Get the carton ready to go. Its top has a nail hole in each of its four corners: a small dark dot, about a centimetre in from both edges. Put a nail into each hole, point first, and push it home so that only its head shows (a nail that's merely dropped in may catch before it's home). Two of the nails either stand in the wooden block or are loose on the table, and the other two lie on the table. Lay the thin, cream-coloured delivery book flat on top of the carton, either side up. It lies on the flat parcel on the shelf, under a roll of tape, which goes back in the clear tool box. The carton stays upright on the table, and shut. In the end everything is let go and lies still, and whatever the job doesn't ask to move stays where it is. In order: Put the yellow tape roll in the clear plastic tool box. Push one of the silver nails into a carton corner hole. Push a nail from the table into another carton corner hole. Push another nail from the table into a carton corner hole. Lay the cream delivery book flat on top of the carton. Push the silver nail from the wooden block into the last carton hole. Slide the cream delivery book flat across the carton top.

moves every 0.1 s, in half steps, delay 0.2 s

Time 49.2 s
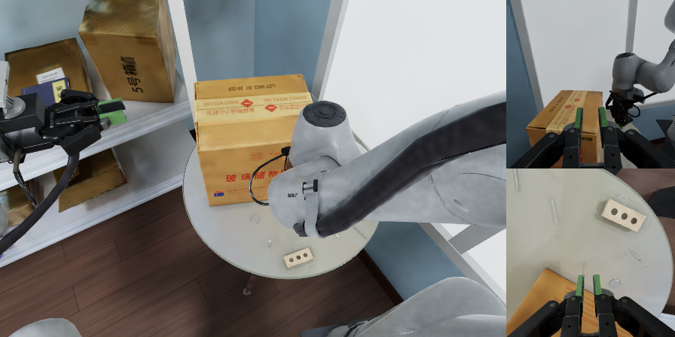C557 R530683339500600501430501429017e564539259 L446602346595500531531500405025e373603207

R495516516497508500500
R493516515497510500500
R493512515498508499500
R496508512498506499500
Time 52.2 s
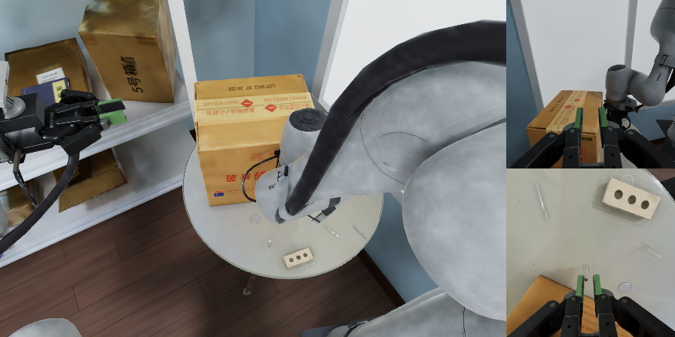C557 R529693343501600499425500434017e554541274 L446602346595500531531500405025e373603207

R499512507
R499508507503496503500
R498504509503496503500
R498502509503494503500
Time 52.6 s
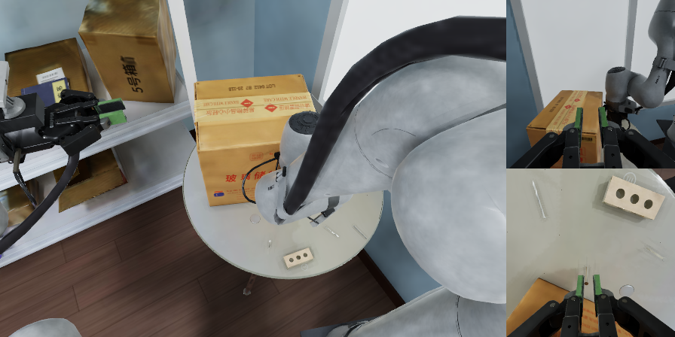C557 R529695343501600498424500434017e553541276 L446602346595500531531500405025e373603207

R499504507504494501500
R501504506
R502504501
hold
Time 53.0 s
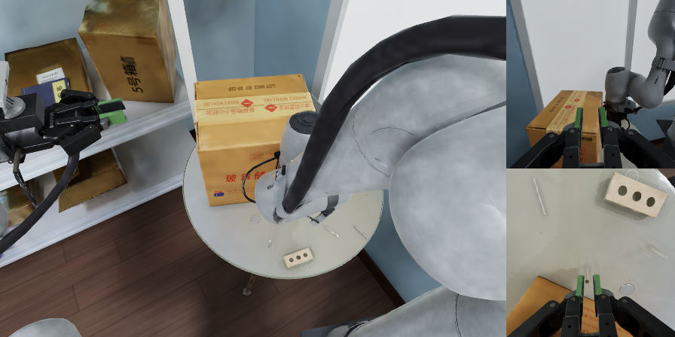C557 R528695344501600500425500433017e553541277 L446602346595500531531500405025e373603207

hold
hold
hold
hold
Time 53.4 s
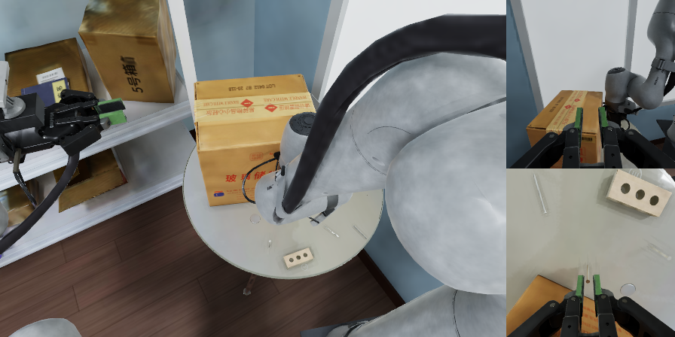C557 R528696345500600500426500433017e553541277 L446602346595500531531500405025e373603207

hold
hold
hold
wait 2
R500496500500502500484
